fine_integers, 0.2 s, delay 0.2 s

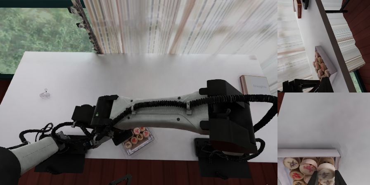R 50 80 49, 0 -1 -100, 84 54 0, 24. L -105 42 65, 67 -59 -46, -34 31 -89, 0. Camera -38 2 614, 41 2 -91, 2 -100 -1
4965,7969,4906,15029,27537,-103,2381,-10456,4152,6487,-9626,21653,-13061,0

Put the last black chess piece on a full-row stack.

4955,7900,4739,15029,27536,-107,3881,-10434,4134,6487,-9614,21637,-13066,0
